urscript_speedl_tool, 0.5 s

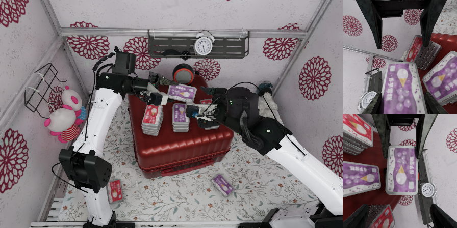R 105 483 456, -53 32 79, 17 -86 47, 87. L 12 479 497, 96 28 10, -20 87 -45, 59. Camera 879, 1 77 64, 100 -1 0

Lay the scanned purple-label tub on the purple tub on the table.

speedl(in_tool([0.000, -0.001, 0.001, 0.00, 0.00, 0.00]), a=5) # right
rq_move(17) # right
speedl(in_tool([-0.001, -0.001, -0.002, 0.01, 0.00, 0.00]), a=5) # left
rq_move(121) # left
